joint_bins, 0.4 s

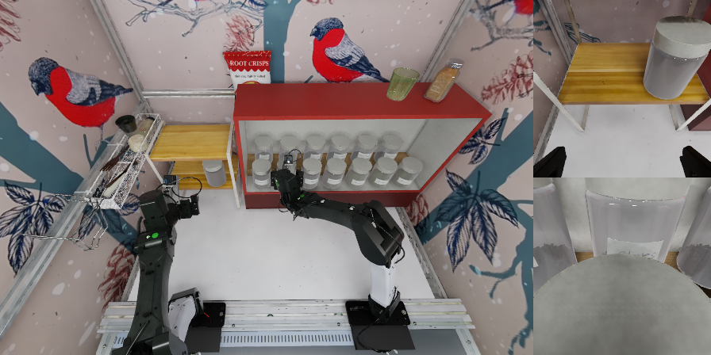R joints 43 114 80 13 43 14, 482 -20 206, 96 -4 -28, -4 -100 2, 80. L joints 16 52 45 -20 15 7, 320 354 257, 90 0 -44, 0 -100 1, 91. Camera -123 66 883, 65 0 -76, -1 -100 0

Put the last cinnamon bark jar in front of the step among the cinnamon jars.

128 128 128 129 129 128 210 128 128 128 128 128 128 255
